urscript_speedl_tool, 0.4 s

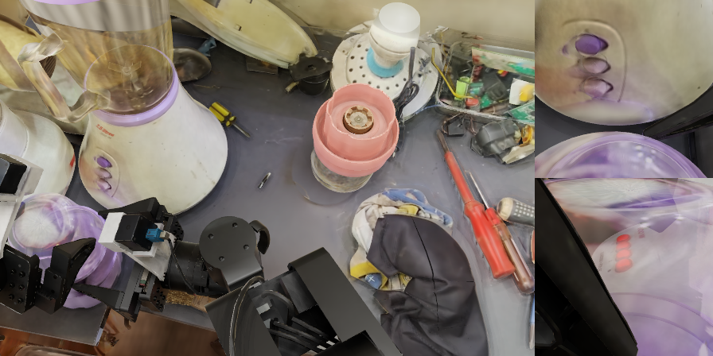R -202 582 197, -98 4 19, 19 0 98, 89. L -239 530 205, 33 65 68, 89 1 -45, 95. Camera 666, 0 89 45, 100 0 0

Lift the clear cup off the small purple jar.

speedl(in_tool([0.001, -0.001, 0.002, 0.00, 0.00, -0.02]), a=5) # right
rq_move(31) # right
speedl(in_tool([0.001, -0.001, 0.001, 0.00, 0.00, -0.01]), a=5) # left
rq_move(40) # left
